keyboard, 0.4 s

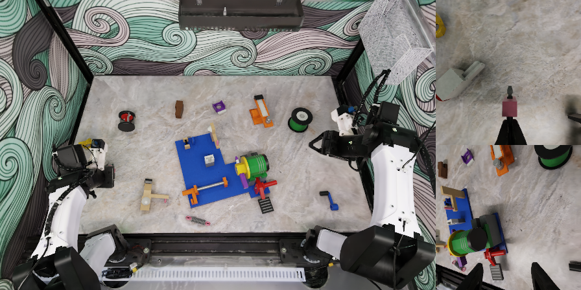R 307 669 360, -41 81 42, 89 45 0, 50. L -360 800 325, 0 87 50, 100 1 -2, 5. Camera 890, 1 88 48, 100 -1 0

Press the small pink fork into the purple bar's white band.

R> x1 L> d37 r10 w22 e10 x5
